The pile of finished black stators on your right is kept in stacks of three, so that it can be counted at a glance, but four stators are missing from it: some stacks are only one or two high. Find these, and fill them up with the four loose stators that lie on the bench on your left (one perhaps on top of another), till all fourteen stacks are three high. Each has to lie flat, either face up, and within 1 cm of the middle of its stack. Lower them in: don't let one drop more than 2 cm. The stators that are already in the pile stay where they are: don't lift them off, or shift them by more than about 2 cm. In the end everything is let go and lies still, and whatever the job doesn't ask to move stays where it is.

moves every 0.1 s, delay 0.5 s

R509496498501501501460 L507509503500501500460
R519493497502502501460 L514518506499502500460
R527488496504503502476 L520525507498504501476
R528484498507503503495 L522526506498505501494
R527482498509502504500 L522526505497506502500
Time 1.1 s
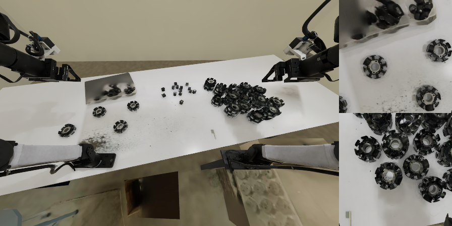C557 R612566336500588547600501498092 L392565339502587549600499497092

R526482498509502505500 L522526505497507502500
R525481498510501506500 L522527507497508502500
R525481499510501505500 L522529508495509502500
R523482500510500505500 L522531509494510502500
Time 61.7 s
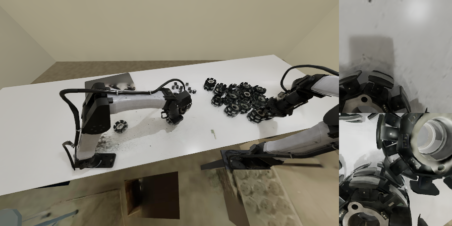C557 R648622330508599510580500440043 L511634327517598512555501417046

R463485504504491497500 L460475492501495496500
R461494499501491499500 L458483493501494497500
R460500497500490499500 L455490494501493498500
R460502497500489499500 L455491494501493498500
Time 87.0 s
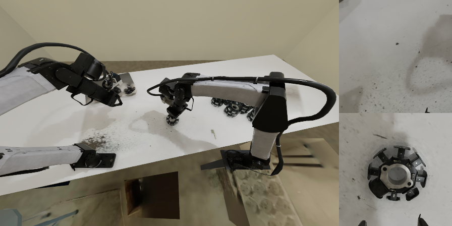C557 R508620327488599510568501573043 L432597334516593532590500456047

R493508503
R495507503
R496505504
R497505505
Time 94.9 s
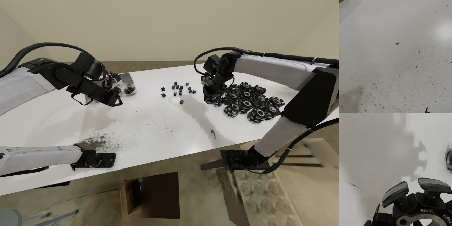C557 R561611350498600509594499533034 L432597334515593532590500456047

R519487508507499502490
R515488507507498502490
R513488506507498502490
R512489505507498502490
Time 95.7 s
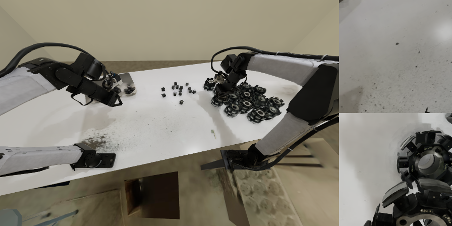C557 R581615357499600510597499523034 L432597334515593532590500456047

R507489505506498501490
R505489504506498501490
R504488503506498501490
R503487503506499501490
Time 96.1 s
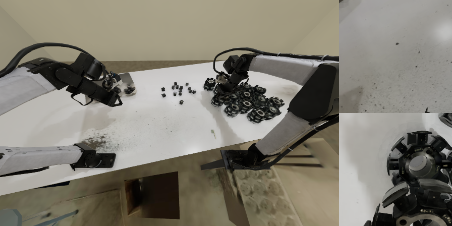C557 R584616357498600510597500523034 L432597334515593532590500456047

R502486503506499501490
R502486503506499501490
R502486503506499501490
R502486502505499501490
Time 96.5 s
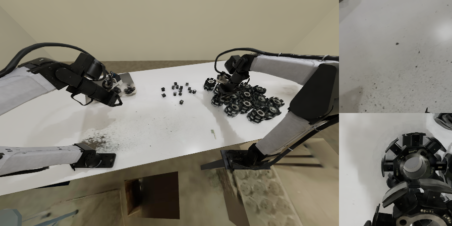C557 R585617358498599510597500524034 L432597334515593532590500456047

R501487502504499501490
R500492502503499501490
R500496501
R500498501
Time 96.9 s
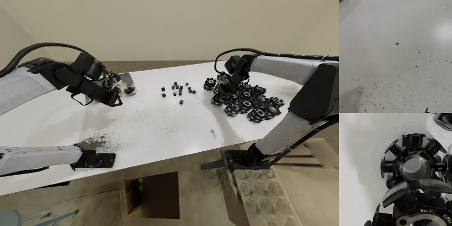C557 R585617358498599511597499524034 L432597334515593532590500456047

hold
hold
hold
R497501508
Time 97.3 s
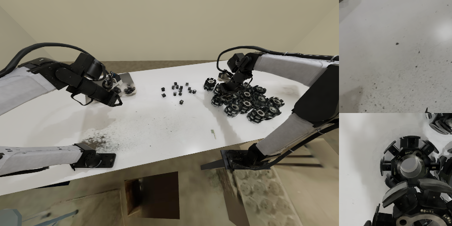C557 R586614359497599515597499525034 L432597334515593532590500456047

R495503515
R493506522
R491511526
R492519520
R493522514
R495516508
R496512505
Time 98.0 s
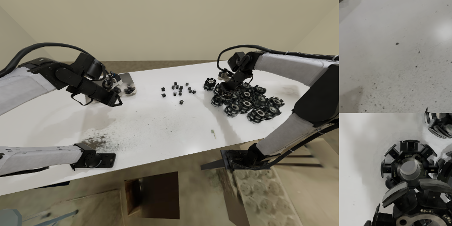C557 R585613360496599517597499525034 L432597334515593532590500456047

R496511502497501499490
R496511502497501499490
R496511502497501499490
R496511502497501499490
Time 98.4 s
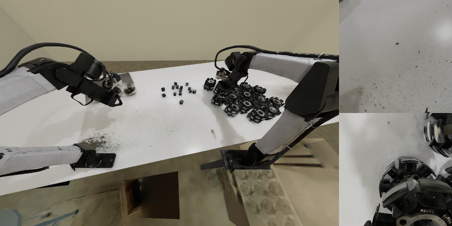C557 R585616366496598518597499525034 L432597334515593532590500456047

R496514502
R496513502
R497509502
R499512497
R500516495
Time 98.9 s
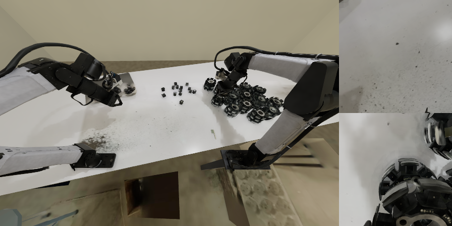C557 R584617366496599516597500525034 L432597334515593532590500456047

R500518493497500500490
R500517492496500499490
R500516492497500499490
R500516494
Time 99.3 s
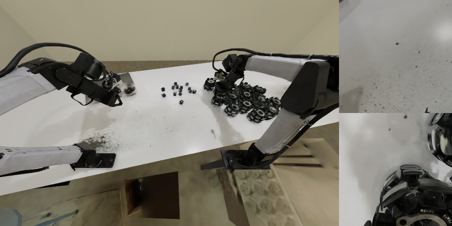C557 R583619368496598518597500524034 L432597334515593532590500456047

R500515493497500500490
R500512493497500500490
R500511493497500499490
R501509493497500499490
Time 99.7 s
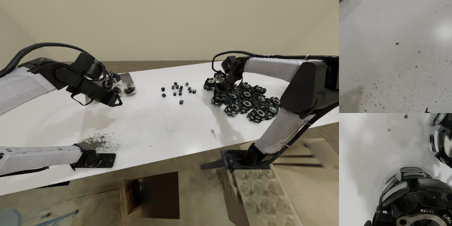C557 R583622368496598518597500524034 L432597334515593532590500456047

R501509493497500499490
R500509493497500500490
R500509493497500500490
R500507494
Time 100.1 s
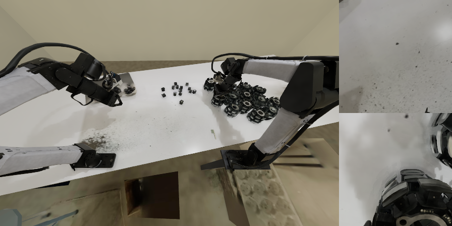C557 R583624369496598518597500524034 L432597334515593532590500456047

R500504497
R500502499
hold
hold
R500500499500500500514
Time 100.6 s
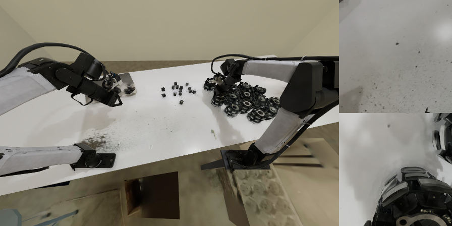C557 R583625367496599516597500524034 L432597334515593532590500456047

R500500500500500500509
R500500500500500500507
hold
hold
hold
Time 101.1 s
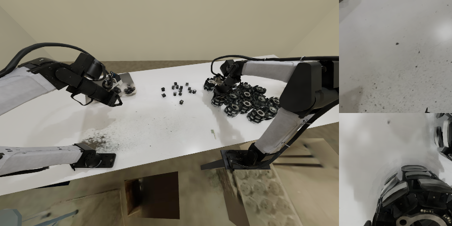C557 R584626367496599516597500524034 L432597334515593532590500456047

hold
R499487506
R497475513
R497459516
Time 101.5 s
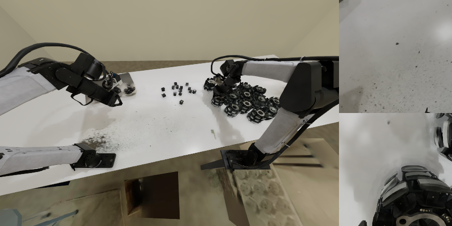C557 R584626367496599516597500524043 L432597334515593532590500456047

R497451513
R502452504503501499500
R506454499504502498500
R514457490505505497500
R520453486508507495500
R525451483511508494500
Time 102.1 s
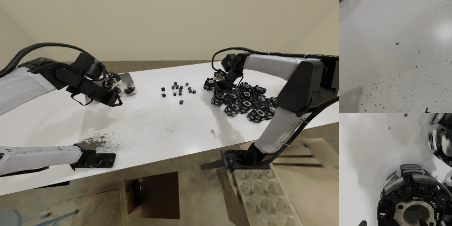C557 R583617369497599514597500524043 L432597334515593532590500456047

R527454482511509494500
R529462479509510493500
R531470476506511492500
R532472476505511492500
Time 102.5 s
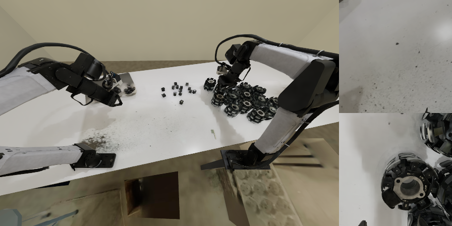C557 R584606366498599513597499522043 L432597334515593532590500456047

R532471476506511493500
R531471477506510493500
R529472477505509494500
R525477481504507495500
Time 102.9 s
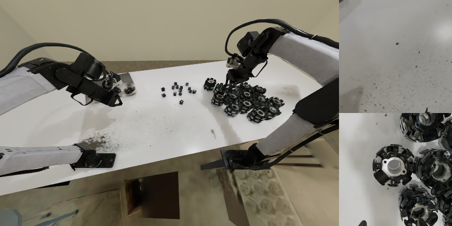C557 R589593361504597523598493516043 L432597334515593532590500456047

R522480484503506496500
R517485490502505497500
R513488494503504497500
R510489498504503498500
